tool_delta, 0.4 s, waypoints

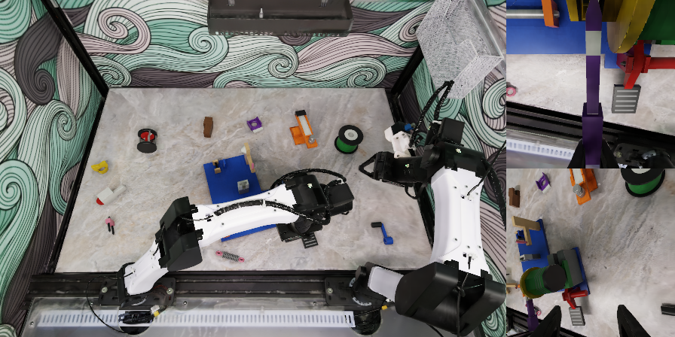R 307 669 360, -41 81 42, 89 45 0, 50. L 112 755 224, 1 100 4, 96 -2 27, 14. Camera 890, 1 88 48, 100 -1 0

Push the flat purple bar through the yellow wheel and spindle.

R500500500500500500499 L499502513502501501486
